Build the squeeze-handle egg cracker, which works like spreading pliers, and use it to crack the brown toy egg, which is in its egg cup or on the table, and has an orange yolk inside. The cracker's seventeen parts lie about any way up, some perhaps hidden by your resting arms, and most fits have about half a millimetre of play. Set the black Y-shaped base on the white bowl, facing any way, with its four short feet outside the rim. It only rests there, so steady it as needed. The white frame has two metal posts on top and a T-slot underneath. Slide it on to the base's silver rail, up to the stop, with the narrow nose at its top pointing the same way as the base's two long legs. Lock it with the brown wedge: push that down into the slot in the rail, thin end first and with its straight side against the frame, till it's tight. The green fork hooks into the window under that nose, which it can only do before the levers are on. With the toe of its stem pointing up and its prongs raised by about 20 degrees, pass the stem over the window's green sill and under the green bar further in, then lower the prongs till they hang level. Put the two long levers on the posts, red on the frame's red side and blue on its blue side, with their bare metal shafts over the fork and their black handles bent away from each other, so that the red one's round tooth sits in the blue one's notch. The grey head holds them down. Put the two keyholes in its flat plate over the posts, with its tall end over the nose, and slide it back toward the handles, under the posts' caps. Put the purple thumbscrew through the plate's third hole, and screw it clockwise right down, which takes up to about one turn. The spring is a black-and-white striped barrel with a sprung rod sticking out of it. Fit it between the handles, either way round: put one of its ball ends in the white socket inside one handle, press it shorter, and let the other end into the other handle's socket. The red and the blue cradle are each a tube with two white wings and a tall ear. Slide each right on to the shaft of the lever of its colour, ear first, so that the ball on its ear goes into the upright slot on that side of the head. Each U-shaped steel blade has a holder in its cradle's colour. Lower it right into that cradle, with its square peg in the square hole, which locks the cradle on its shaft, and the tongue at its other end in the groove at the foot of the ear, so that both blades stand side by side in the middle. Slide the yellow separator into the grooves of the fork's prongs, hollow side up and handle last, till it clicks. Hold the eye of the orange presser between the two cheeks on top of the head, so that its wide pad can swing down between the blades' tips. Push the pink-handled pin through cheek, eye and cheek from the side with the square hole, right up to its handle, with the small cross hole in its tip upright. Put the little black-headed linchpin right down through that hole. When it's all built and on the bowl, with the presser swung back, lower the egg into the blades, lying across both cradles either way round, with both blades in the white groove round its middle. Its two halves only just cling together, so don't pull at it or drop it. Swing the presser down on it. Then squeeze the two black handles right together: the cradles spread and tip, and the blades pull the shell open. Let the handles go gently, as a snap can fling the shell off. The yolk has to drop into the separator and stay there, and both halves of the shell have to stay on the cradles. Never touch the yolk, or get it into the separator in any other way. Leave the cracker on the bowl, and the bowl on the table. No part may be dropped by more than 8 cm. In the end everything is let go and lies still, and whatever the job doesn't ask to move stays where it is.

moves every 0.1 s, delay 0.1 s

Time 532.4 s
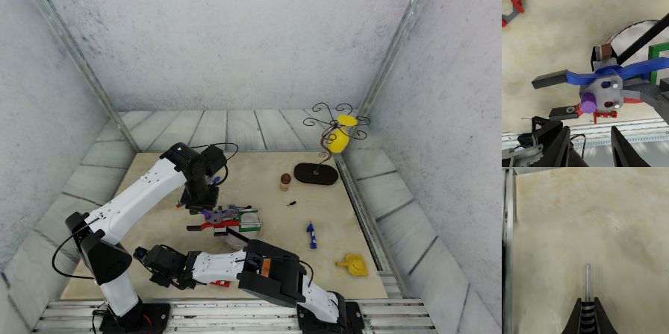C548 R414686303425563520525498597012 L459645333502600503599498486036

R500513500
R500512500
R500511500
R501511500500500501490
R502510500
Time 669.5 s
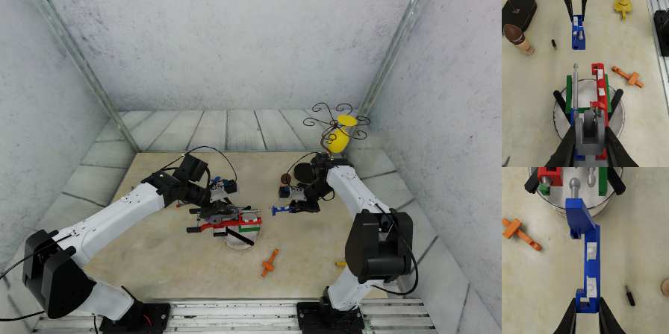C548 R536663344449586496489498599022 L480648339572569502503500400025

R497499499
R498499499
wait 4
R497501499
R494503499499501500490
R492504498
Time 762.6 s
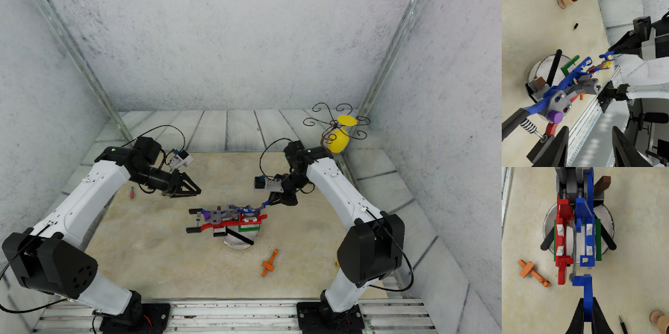C548 R514650343446584495489500599008 L454633341584555500551421466038

R493506501
R494505500
R496503501
R498502501
hold
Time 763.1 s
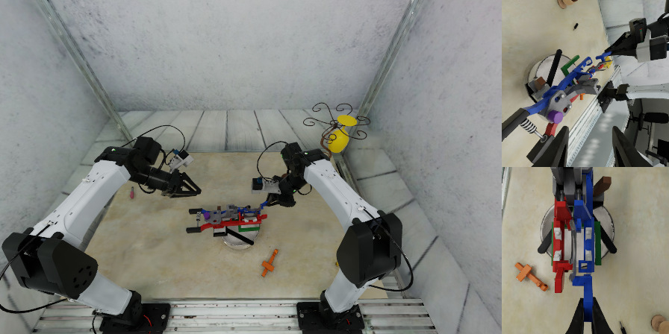C548 R512652343445584495489499599008 L454633341584555500551421466038

hold
hold
hold
hold
hold
hold
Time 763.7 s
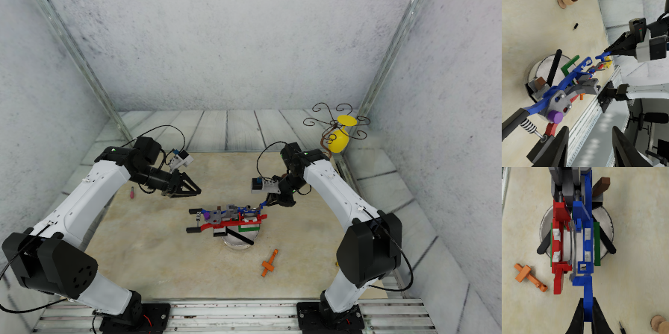C548 R512652343445584495489499599008 L454633341584555500551421466038

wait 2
R499502499
R497505498
R495506497
R495505498500500500493
R495503499
R498501501
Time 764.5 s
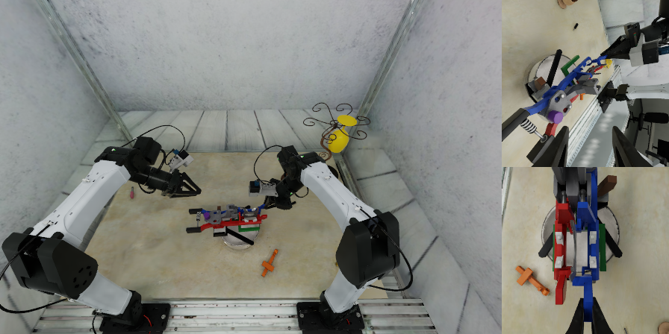C548 R510654342446584493489501599008 L454633341584555500551421466038

hold
R500498501
R500497501
R501497500
R501497500
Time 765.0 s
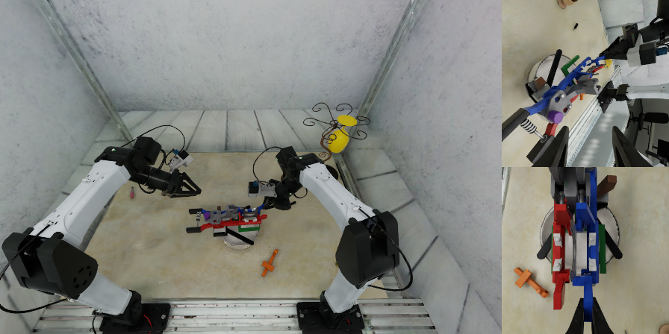C548 R509655342445584493489501599008 L454633341584555500551421466038

R501497500
R501497500
R501497500
R501497500
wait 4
R500502501
R500503501
R500506501
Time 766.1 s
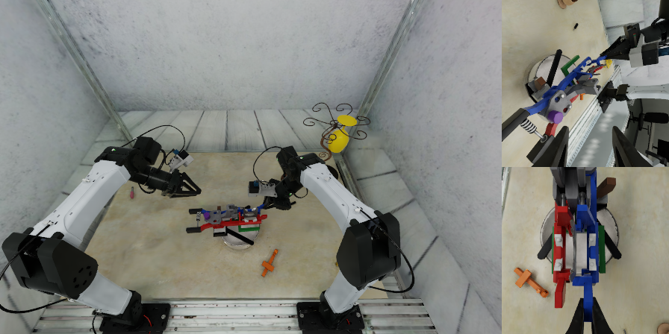C548 R509654342445583494489500599008 L454633341584555500551421466038

R500508500
R500508501
R500508501
R500505500
R500503500
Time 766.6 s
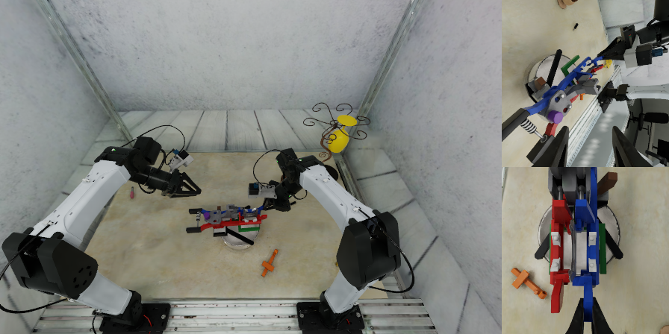C548 R509657342445583494489500599008 L454633341584555500551421466038

hold
hold
hold
R500501500500499499509
hold
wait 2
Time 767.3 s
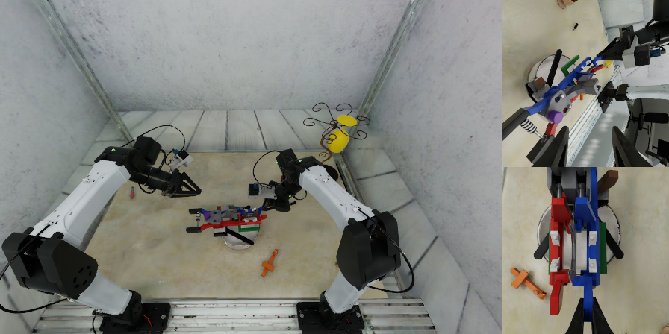C548 R509658342446584494489500599008 L454633341584555500551421466038

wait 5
R500503500
R500505501
R500508501
R500511500
R500511500
R500510500
R500507500
R500507500
R500507499
R500507499
R500507500
R500506499
R500506499
R500506499
R500506499
R500506499
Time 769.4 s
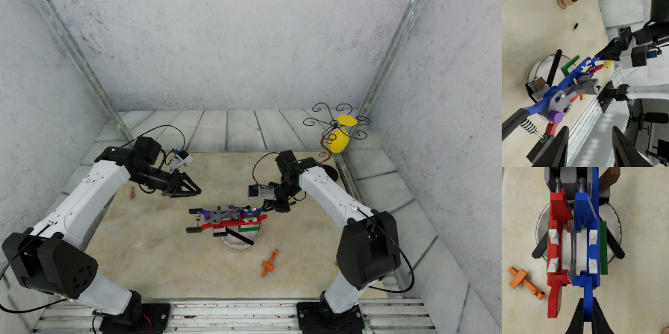C548 R509659342446584494489499599008 L454633341584555500551421466038

R500505500
R501504500
R501503499
R500503499
R500502499
R501502499
R500502499
R501502499
R501502499
R501502499
R501502499
R500502499
R500502499
R501502499500501500514
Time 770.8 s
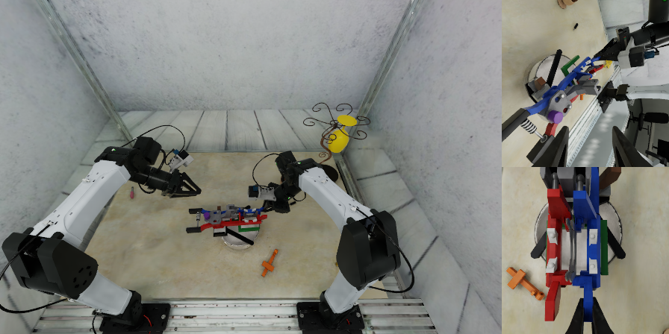C548 R509660342446584494489499599008 L454633341584555500551421466038

R501502499500501500510
hold
R499497503
R499496503
R499497502
